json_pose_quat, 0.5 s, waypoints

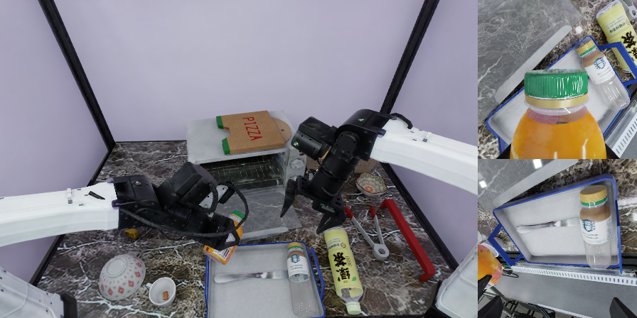R 177 -117 199, -18 36 -91, -32 -90 -30, 85. L 166 55 159, 18 -57 -80, -56 -73 39, 61. Camera -159 22 684, 75 0 -66, -2 -100 -2
{"right": {"position": [0.177, -0.117, 0.199], "rotation": [0.171, -0.968, 0.143, 0.116], "gripper": 0.085}, "left": {"position": [0.166, 0.055, 0.159], "rotation": [0.262, 0.914, -0.256, 0.172], "gripper": 0.061}}

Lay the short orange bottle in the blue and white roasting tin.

{"right": {"position": [0.127, -0.234, 0.095], "rotation": [0.000, -0.999, 0.050, -0.001], "gripper": 0.086}, "left": {"position": [0.092, -0.056, 0.091], "rotation": [0.253, 0.957, 0.053, 0.130], "gripper": 0.020}}
